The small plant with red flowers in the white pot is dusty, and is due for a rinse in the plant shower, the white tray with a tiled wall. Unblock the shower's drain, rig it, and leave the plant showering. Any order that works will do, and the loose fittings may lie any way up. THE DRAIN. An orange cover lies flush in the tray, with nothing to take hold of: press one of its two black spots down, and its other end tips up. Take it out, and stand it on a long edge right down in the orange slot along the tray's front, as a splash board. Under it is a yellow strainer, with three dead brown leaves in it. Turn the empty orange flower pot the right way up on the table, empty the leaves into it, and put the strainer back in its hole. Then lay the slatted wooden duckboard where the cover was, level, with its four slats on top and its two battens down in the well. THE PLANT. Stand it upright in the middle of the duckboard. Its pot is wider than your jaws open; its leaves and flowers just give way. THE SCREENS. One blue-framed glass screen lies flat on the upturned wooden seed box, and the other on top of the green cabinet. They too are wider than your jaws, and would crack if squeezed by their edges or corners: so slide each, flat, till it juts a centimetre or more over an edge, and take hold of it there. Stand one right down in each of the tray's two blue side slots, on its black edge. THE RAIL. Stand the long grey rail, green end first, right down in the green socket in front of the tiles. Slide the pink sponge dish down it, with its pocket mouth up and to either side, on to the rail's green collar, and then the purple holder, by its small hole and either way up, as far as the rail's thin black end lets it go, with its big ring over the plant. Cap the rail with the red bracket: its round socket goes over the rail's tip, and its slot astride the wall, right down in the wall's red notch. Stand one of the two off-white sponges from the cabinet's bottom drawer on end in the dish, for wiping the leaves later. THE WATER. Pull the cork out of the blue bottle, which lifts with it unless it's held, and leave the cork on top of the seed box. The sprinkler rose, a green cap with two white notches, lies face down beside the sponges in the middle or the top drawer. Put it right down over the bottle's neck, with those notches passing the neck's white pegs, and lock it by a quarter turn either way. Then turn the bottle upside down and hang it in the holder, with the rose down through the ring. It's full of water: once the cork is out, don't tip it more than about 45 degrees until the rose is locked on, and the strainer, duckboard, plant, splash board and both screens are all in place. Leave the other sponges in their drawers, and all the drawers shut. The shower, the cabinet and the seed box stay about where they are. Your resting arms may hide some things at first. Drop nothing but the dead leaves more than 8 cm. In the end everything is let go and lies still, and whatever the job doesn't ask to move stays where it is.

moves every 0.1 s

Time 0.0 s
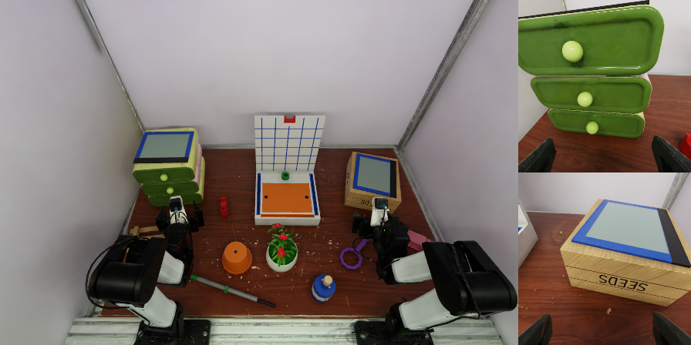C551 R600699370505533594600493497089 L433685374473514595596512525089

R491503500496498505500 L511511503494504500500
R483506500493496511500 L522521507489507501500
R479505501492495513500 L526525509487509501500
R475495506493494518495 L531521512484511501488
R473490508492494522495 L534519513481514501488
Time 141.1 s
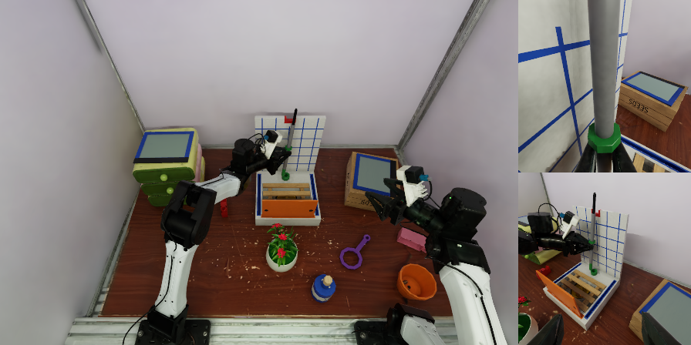C551 R581643360443517580581500558068 L529667414586511549550499413014

L501478501510501491490
L500483500509501493490
L500490501508501495490
L501495501506501496490
L501497501506501497490
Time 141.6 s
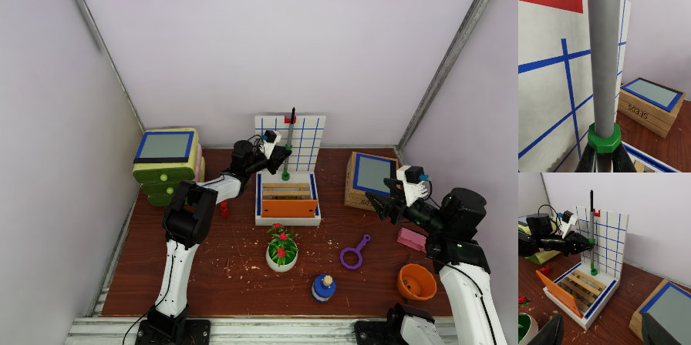C551 R581643360443517580581500558068 L530666414587507549550498413014

L500494501506501497490
L500490501507501497490
L500487500507501496490
L500487500507501496490
L500487501507500497490
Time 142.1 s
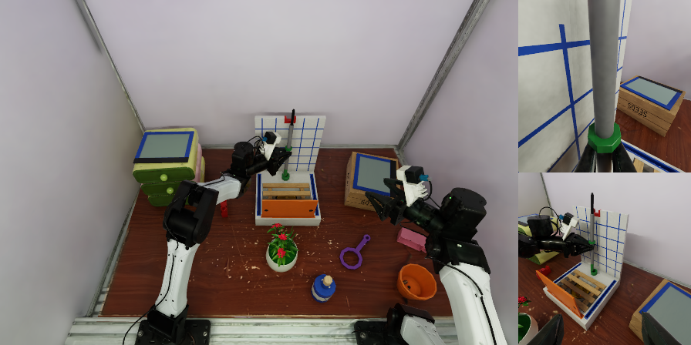C551 R581643360443517580581500558068 L530667414587507549549498413014

L500487501507500497490
L501488501507500497490
L500490501506500498490
L500493501504500498490
L500496500
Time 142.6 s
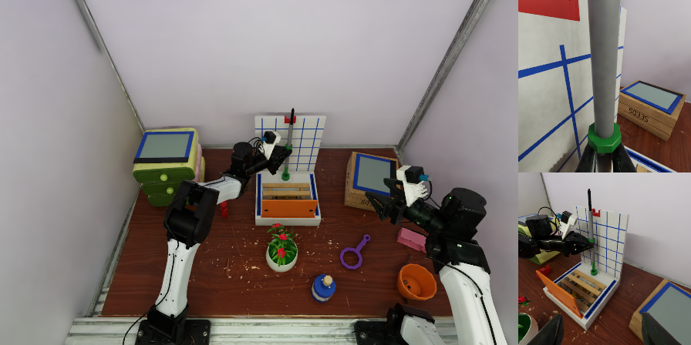C551 R581643360443517580581500558068 L530665414587502549549501413014

L500497500
hold
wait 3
L500502499
L499504497501500500490
L499507497
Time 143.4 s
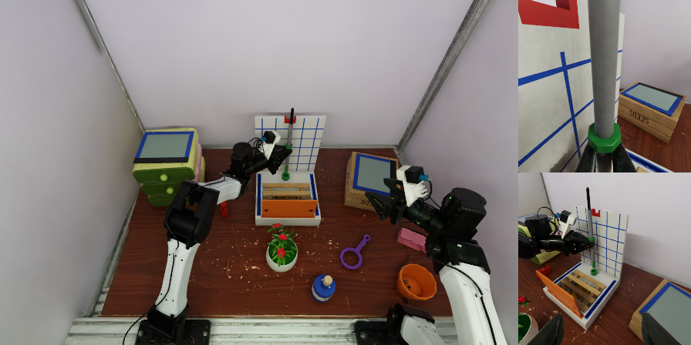C551 R581643360443517580581500558068 L530664414587501549549502413014

L498509496
L499509497
L499507498
L499505499
L499503499
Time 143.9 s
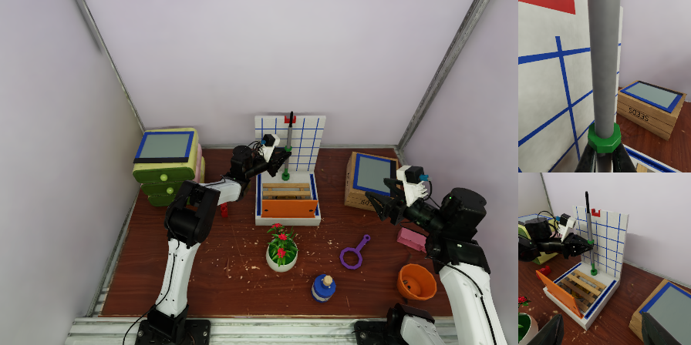C551 R581643360443517580581500558068 L529666413587500549549502413014

L500502498
L500503498
L500503499
hold
hold
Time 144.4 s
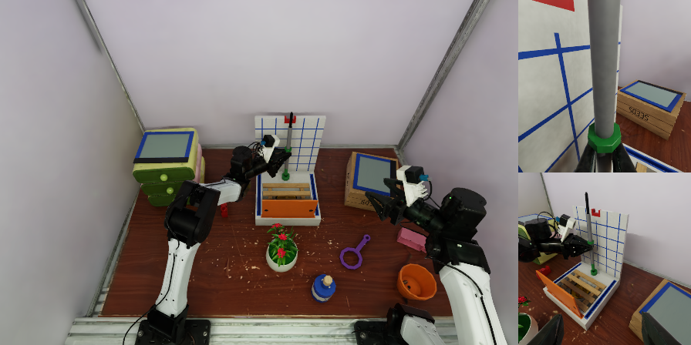C551 R581643360443517580581500558068 L529667413587500549549502413014

hold
L500503500
L500505500
L500507500
L500508500
L500507500
L500505500
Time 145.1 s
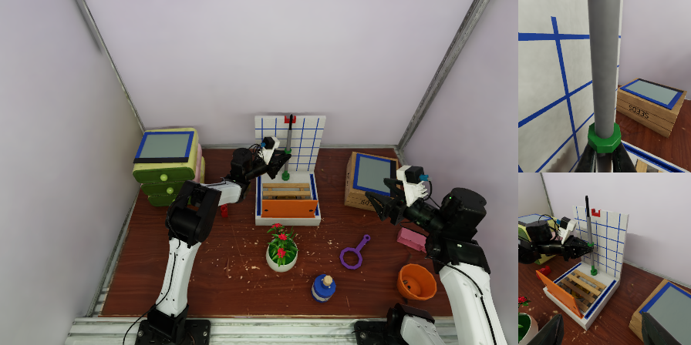C551 R581643360443517580581500558068 L529669413587500549549502413014

L500504500
L500505500
L500508500
L500511500
L500510501
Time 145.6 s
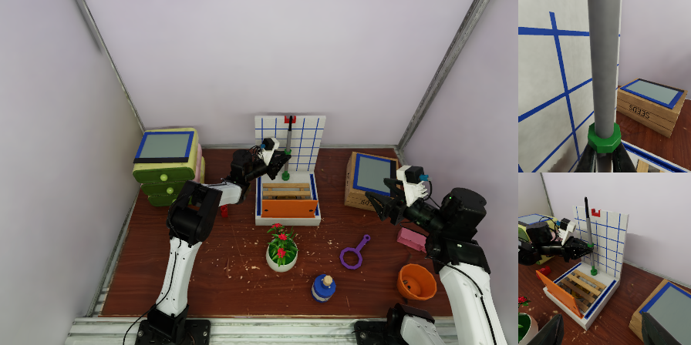C551 R581643360443517580581500558068 L529670413587499549549503413014

L500511501
L500513501
L501513500
L501513500
L500512501
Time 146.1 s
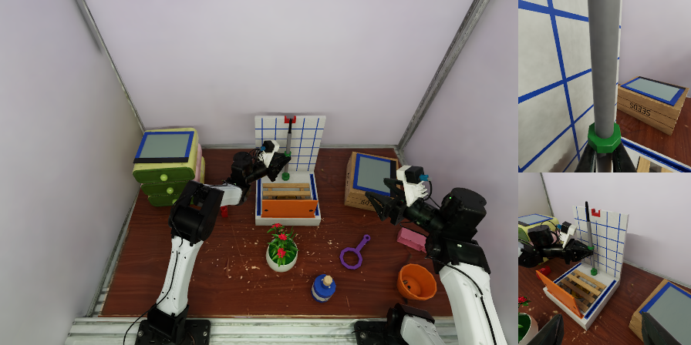C551 R581643360443517580581500558068 L529673413587499549549503413014

L500511501
L500512501
L500512500
L500510501
L500511500
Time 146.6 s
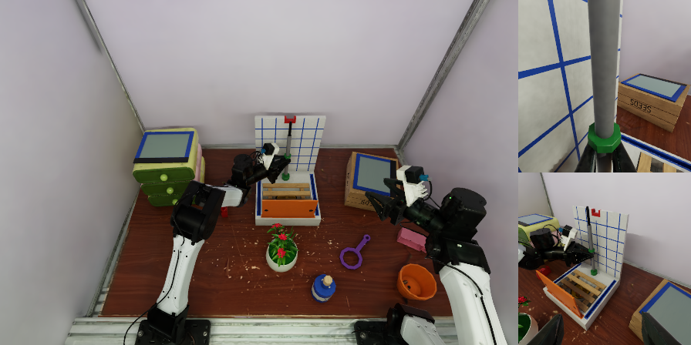C551 R581643360443517580581500558068 L529676413587499549549503413014

L500511501
L500510500
L500510500
L501510500
L500509501
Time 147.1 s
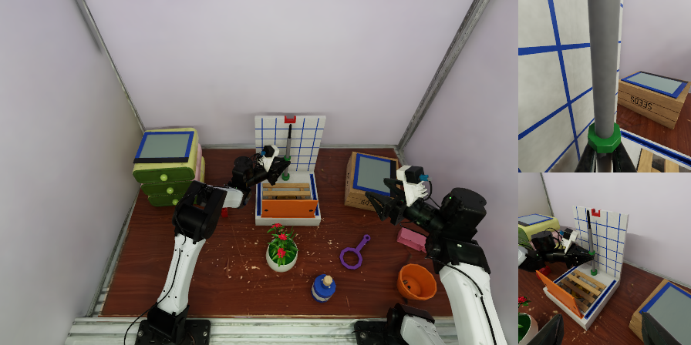C551 R581643360443517580581500558068 L529679413587500549549503413014

L500510501
L500510501
L501510501
L501509501
L500509502
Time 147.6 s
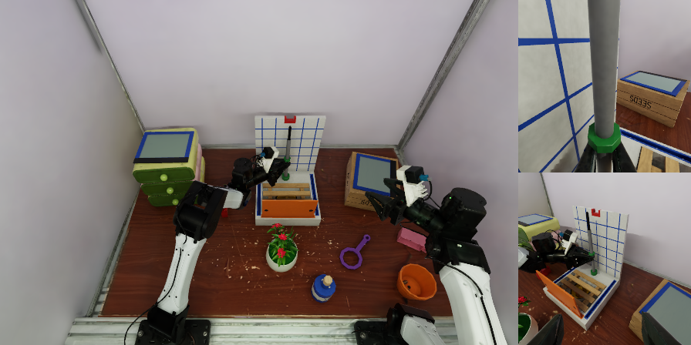C551 R581643360443517580581500558068 L529680413588499548548503412014

L500509502
L500509502
L500510502
L500509502
L500500500500500500490
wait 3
R490511496501493498500 L500500500500500500517
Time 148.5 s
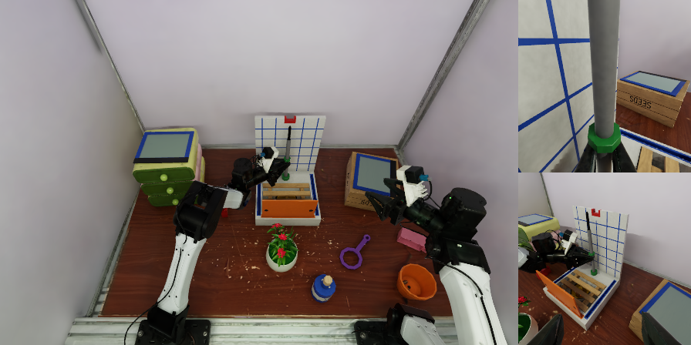C551 R581643360443517580581499558068 L529680413588498548548503412015

R480522492502487495500 L500500500500500500517
R477526491502485495500 L500501500500500500513
R473535489500481494500 L487500493
R473538489500478494500 L474500486501501500500
R477535490500480495500 L473498483
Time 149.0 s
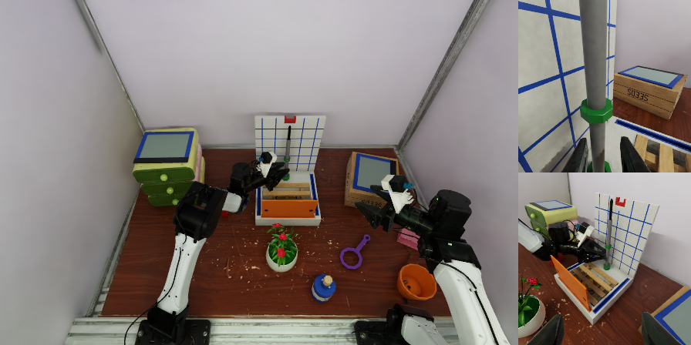C551 R574650358432520571571494570068 L528684410588500548548502412029

R477536489499481496500 L466484483503501500500
R476535487499481496500 L464468482507501499500
R475536486499481496500 L465462478508502500500
R475538486498481496500 L466463475508502502505
R475539485497482497500 L466469472506502504505
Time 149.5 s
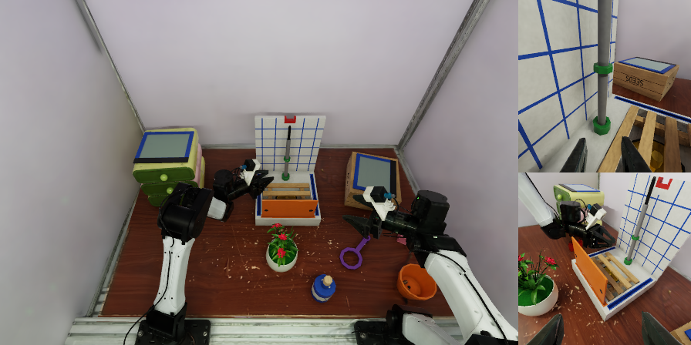C551 R563663357420526554553490584068 L511687402587505549549500413032

R475540484497482497500 L466475469504501505500
R482531485497486498500 L477478478504502504500
R482529485497486498500 L480484476502502505509
R480530485497485498500 L481489470500502507509
R476537482496482498500 L476494461497502508505
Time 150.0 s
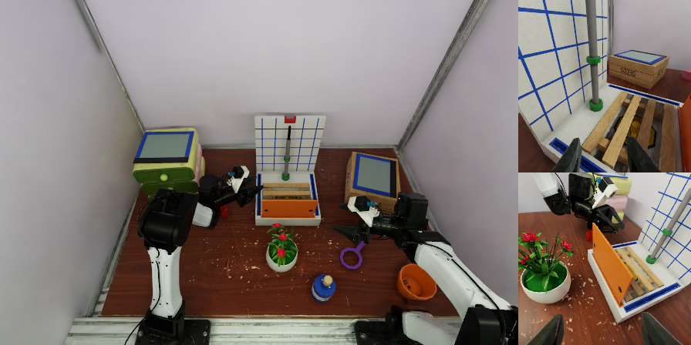C551 R555673355414532539537488592068 L501685392586511549549503413042

R482531484496486499500 L481489472499502506500
R483530483496486499506 L484490471500503506510
R482530482497485499506 L486497466498504507510
R478535480496483499500 L485502455496505508505
R483528482496486500500 L489497466498504506500
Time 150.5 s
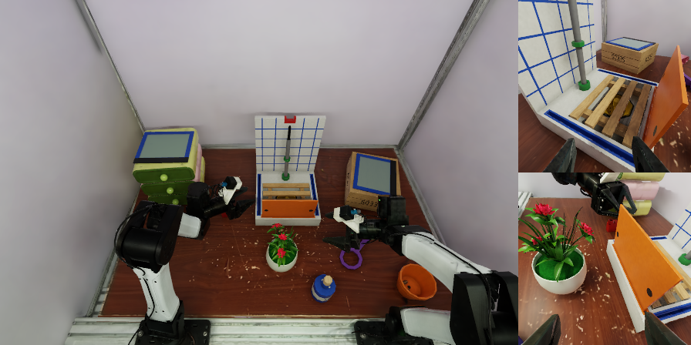C551 R548684352410537525523490597074 L495686381586520547548503412051

R483526483497486500500 L492498465498505506510
R482526483497485500500 L494502461497506507510
R479530481496483499500 L493506453496506508505
R484521485497486500500 L495502464498505505500
R485518487497487500500 L498504464498507505511
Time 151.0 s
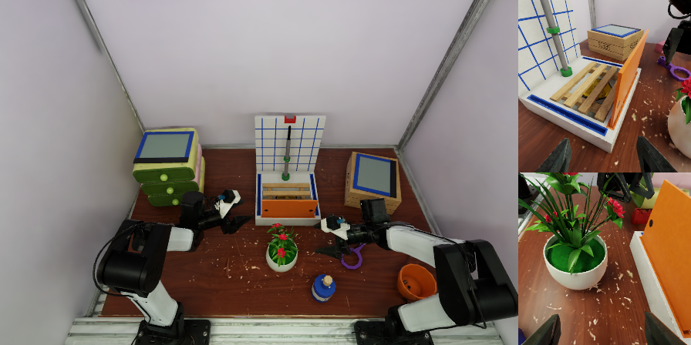C551 R540695348409541508505492600074 L492688367586528542543505410063

R484519487496487500500 L501508461497508505511
R481526484493485499500 L503510452496510506506
R486521483493488500500 L503504462498508504500
R487519483493490500500 L507505462499509504500
R486517483494490499500 L509509458498511505500
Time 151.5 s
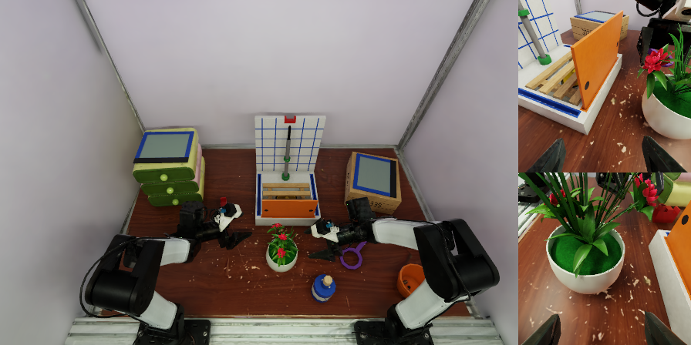C551 R533702346410543495491494599074 L492692354587535535536505407070

R483519483493490499500 L511511454497511506500
R488515485493492499500 L513514455497512507500
R496510488494496500500 L513517460497510507500
R500505492495498500500 L511519465497509507500
R500505491495499500500 L508516472497506507500
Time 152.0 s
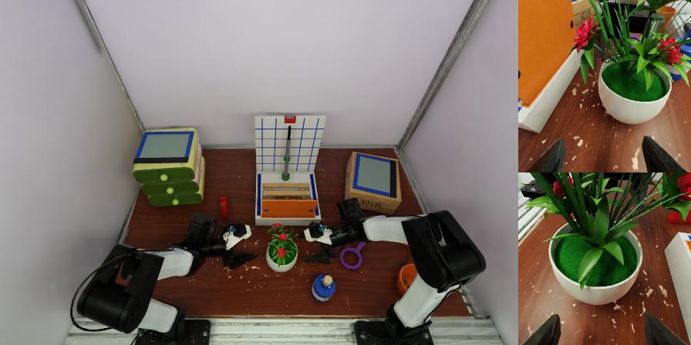C551 R529706344411544488484495599074 L498699339588543521522503403070

R500505491495499500500 L508511481499505505500
R501505491494499500500 L509508487499504503500
R501505491495499500500 L509508489499503502500
R500504492495499500500 L508508491499502502500
R500502493497499500500 L507506492
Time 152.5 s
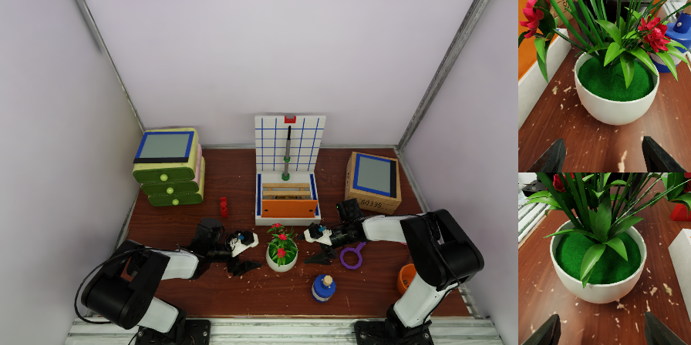C551 R529707343411544487484498599074 L502703334587547517517504401070

R500501495 L506504494499501501500
R500500496 L506504494
R500500497 L506504494498501500500
R500500497 L505503494
R499500498 L503501496
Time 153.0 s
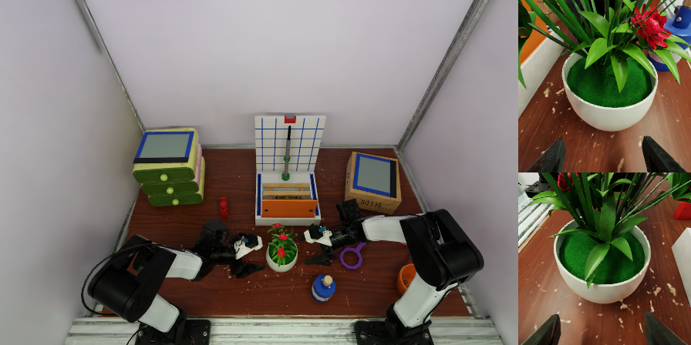C551 R529707342411544485483499599074 L504705333586548515515504401071

L501500496
L500499497
L500500496
L500500495
L500500495
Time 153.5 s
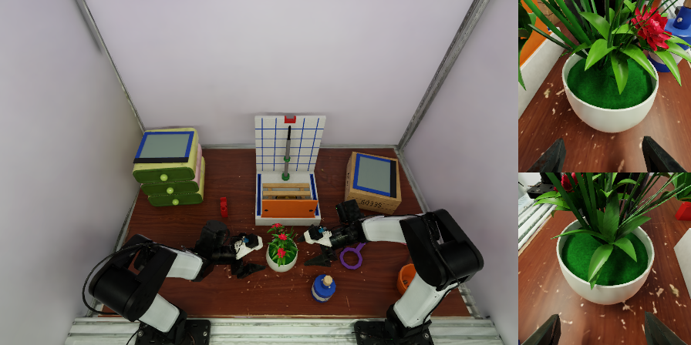C551 R529707341411544485483500599074 L504705333587548515515504401071

L500500496
L500499498
L500498498
L500498499
L500498499
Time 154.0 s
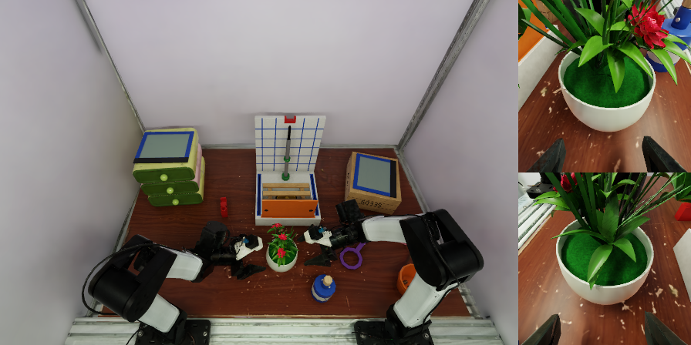C551 R529707342411544485483499599074 L504705332586548515515503401071

hold
hold
hold
hold
R495503502500501501500 L505501503
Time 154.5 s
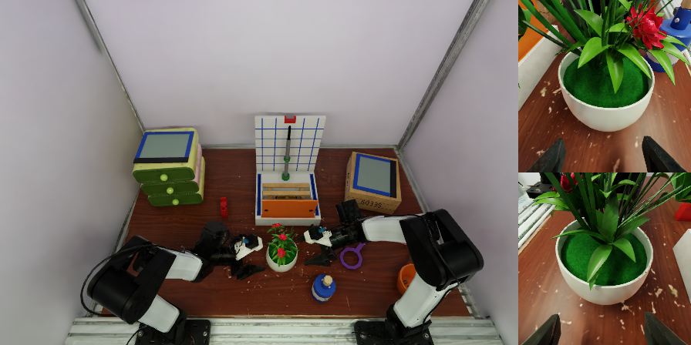C551 R529707342411544485483499599074 L504705332586548515515503401071

R490505504 L510503507502499499500
R486509502 L514508506501499499500
R486509501 L514511507501499500500
R490506501500501500500 L511507508
R492503504 L510501511503498499500
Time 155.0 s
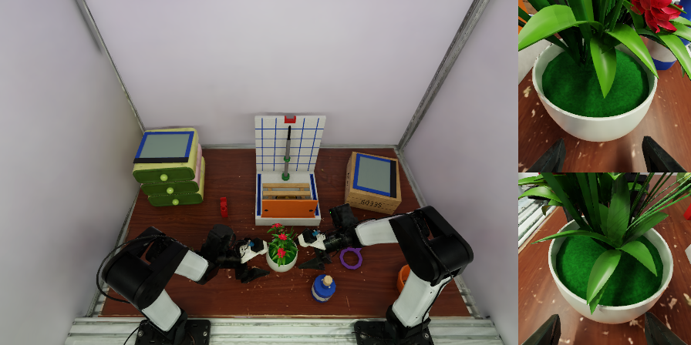C551 R525711340411542483482501598074 L508709330586550512514500401071

R493501505 L510497512503498498500
R493501504 L511497512503499499500
R493501503 L510498510
R493501503 L510499509
R493502503 L509500508
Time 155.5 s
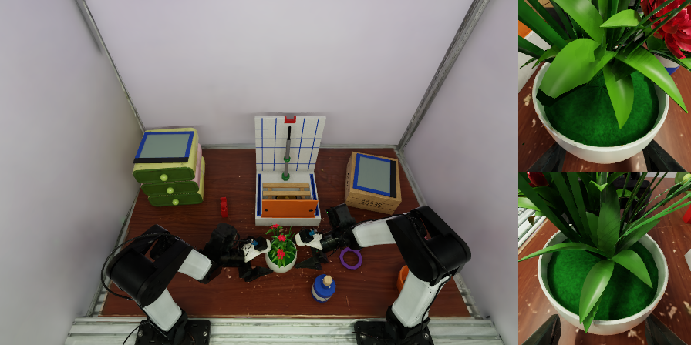C551 R522710341411542484483501599074 L510708331586549513514501401071

R493502501 L510499509
R492502499 L511499509
R492502499 L511499509
R493501500 L510498509
R493500500503499499500 L510498509
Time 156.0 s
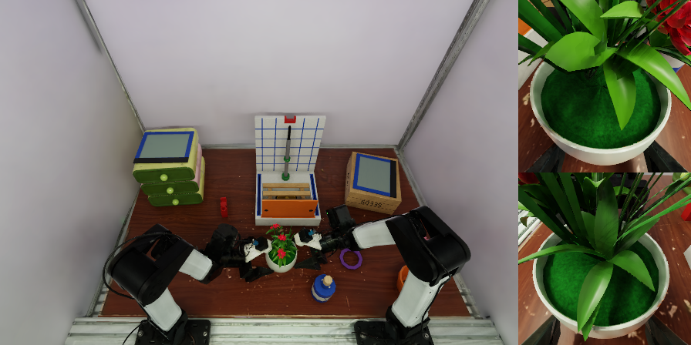C551 R522711341410542486485502599075 L511709331586550513515501401071

R493500500503498499500 L510497509503500499500
R493500500503498499500 L510497509503500499500
R493500500503498499500 L510498509503500499500
R493500500503498499500 L510497509503500499500
R493500500503498499500 L510497509503500499500
R494492497501498498500 L508492506501500500500
R495484495499498498500 L507486504499500501500
R495475495 L507477504
R495466496 L507468505
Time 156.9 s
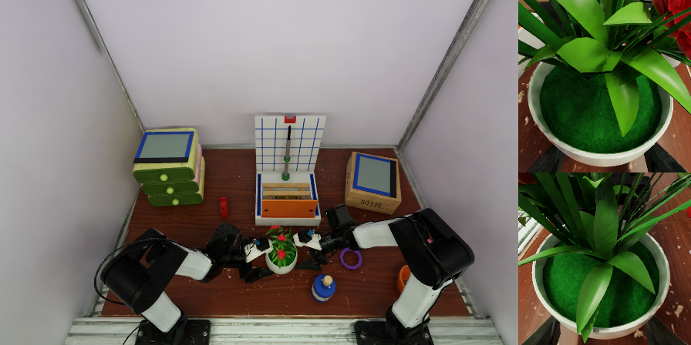C551 R522709339412544484485506599075 L511707329584553511515497401072

R494460501503498501500 L507461510503500498500
R495459502503498501500 L507460511504500498500
R495459503503499501500 L507460512504500498500
R495458504503499502500 L506459513505500497500
R495457504504499502500 L507457513505500497500
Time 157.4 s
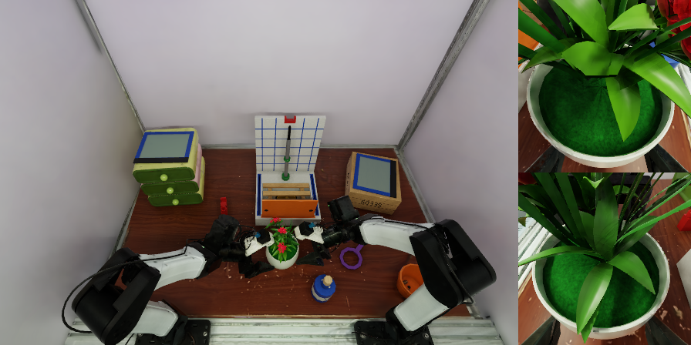C551 R522698339412545484485506599075 L511697330584554511515496401072

R495457505503499502500 L507456514506501496500
R495456507504500502500 L507455516506502496500
R495455508504500503500 L508454517506502496500
R496454509504500503500 L509452517507503495500
R496453509504500504500 L509451517507504494500
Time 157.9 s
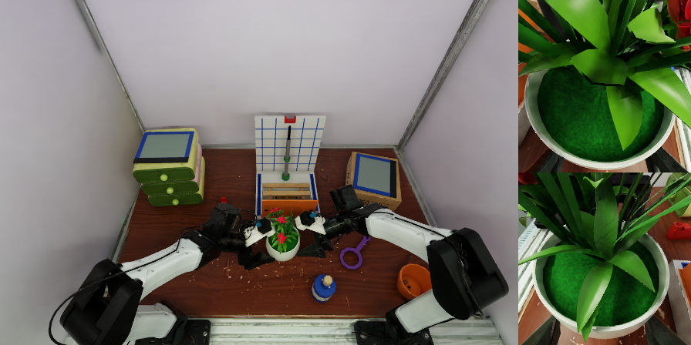C551 R522688342413546486487507599075 L511687333583556510515495401072

R496454510504500504500 L509451519508505493500
R497455510504501504500 L510451520508506493500
R497456513504501504500 L511452521508506493500
R498457514504501504500 L512453523507507493500
R499461516504501503500 L513457525507507493500
